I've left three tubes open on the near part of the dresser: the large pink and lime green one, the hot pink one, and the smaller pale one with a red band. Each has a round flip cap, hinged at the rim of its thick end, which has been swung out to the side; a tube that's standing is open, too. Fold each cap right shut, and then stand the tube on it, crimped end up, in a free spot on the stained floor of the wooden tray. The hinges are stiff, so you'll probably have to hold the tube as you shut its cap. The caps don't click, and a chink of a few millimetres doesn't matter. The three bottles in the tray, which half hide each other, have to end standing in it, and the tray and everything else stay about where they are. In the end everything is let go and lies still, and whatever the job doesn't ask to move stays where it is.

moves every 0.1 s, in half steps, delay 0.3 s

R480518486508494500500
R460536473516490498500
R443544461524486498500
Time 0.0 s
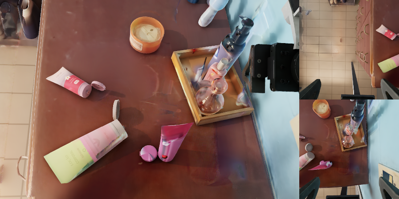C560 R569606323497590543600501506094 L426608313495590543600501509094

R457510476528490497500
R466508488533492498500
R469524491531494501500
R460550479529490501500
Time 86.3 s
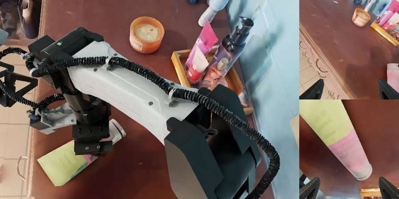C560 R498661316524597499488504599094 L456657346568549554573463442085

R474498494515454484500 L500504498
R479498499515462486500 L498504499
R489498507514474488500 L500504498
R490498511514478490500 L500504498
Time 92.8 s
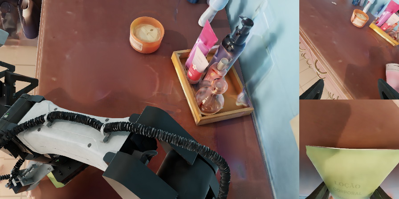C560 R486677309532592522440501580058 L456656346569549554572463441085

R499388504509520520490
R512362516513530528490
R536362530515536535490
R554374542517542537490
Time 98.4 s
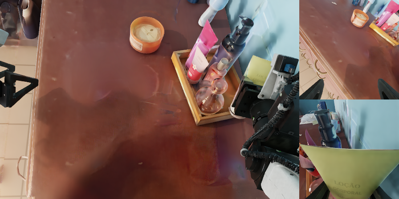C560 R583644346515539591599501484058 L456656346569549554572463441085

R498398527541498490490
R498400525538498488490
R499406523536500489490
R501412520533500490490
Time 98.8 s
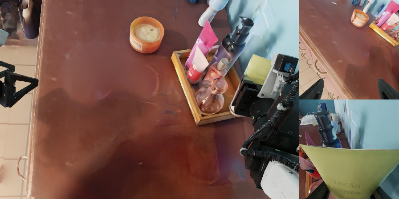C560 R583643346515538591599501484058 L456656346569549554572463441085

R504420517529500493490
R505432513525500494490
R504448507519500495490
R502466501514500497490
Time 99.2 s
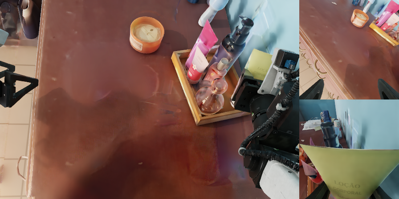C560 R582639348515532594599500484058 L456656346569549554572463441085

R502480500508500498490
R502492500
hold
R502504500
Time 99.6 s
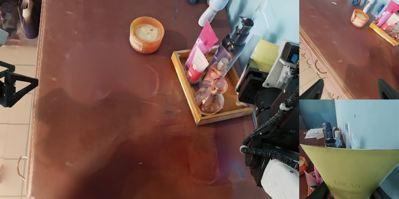C560 R583631349515522596599499484058 L456656346569549554572463441085

R500506500
R498506500
R498506500
R500506500
R500506500
R500506500
R500504500
R500504500
R495528505497502503504
R492552510496502507500
R495568512496504507500
R492582508494504508500
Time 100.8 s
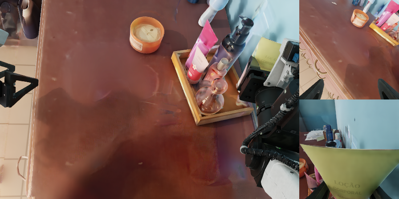C560 R583630349516521596599499484058 L456656346569549554572463441085

R492578500496504507500
R495564497497504505500
R497544495
R496538493
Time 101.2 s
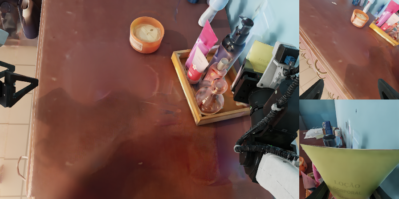C560 R582638352515523596599501484058 L456656346569549554572463441085

R494540491
R492550492
R493548489495502503500
R497544486495502503500
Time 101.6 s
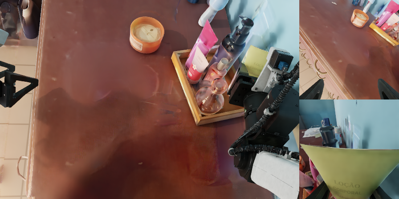C560 R582642353516521596599501483058 L456656346569549554572463441085

R498542482495502503500
R499548480493502504500
R501550479493502504500
R501552479491502504500
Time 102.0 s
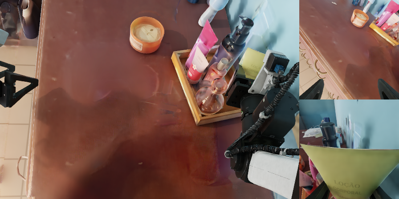C560 R582644353516521597599501484058 L456656346569549554572463441085

R500552482489500505500
R498552482487500505500
R498552482484500504500
R498552482484500504500
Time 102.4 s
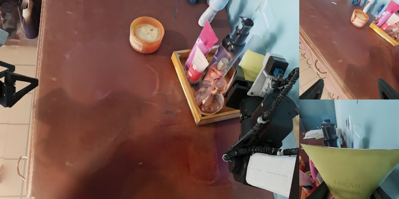C560 R581644353516517597599501484058 L456656346569549554572463441085

R498552482484500504500
R498550484484502504500
R499548486483502504500
R500536492486502503500
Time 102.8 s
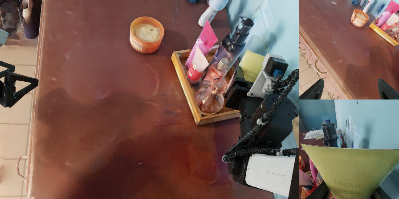C560 R581644352516516597599501484058 L456656346569549554572463441085

hold
hold
hold
hold
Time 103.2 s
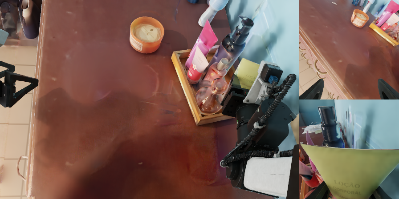C560 R581650350515523596599502484058 L456656346569549554572463441085

hold
R502504500
hold
hold
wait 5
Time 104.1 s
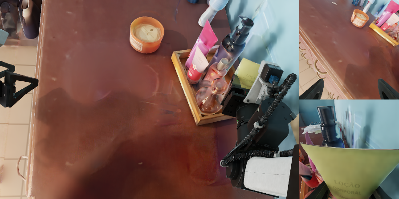C560 R581650351516523596599502483058 L456656346569549554572463441085

R500502498498500500530
R501502498498500500530
R500496500502500500519
R497490503506496499500
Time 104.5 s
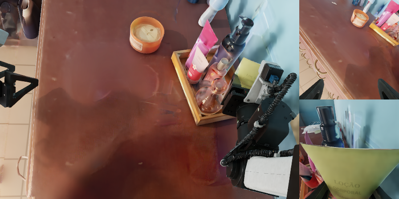C560 R581650350516524596599502483063 L456656346569549554572463441085

R497488503506496499500
R497488503506496499500
R494482485506498499500
R490474467506498499500
R488472451
R488474450
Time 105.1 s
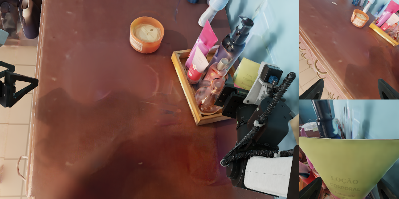C560 R582651350517526595598502482087 L456656346569549554572463441085

R489488455
R493504471
R494510475494498501500
R496512476494498501500
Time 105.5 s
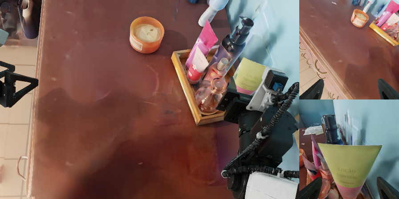C560 R580645343517521596598502482087 L456656346569549554572463441085

R495508472
R496504474
R494504477
R494506477
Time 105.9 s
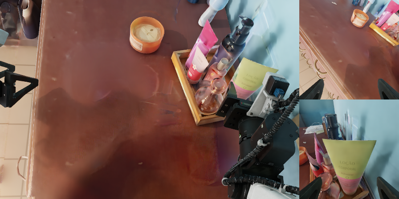C560 R580645340517523596598502482087 L456656346569549554572463441085

R495506479
R496508484
R496508491
R497508495
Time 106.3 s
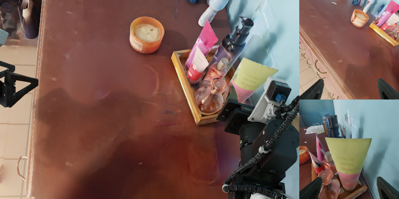C560 R579644337517523596598502482087 L456656346569549554572463441085

R497506495
R497504495
R497502495
R497502497
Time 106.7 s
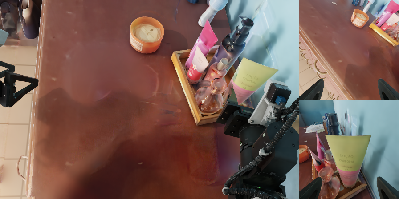C560 R579645336517524596598503482087 L456656346569549554572463441085

hold
hold
hold
hold
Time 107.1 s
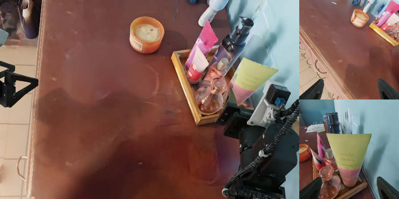C560 R579646336516524596598503483087 L456656346569549554572463441085

hold
hold
hold
hold
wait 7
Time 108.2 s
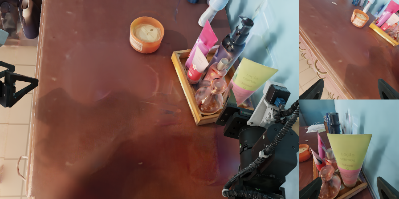C560 R579645336516524596598502483087 L456656346569549554572463441085

done
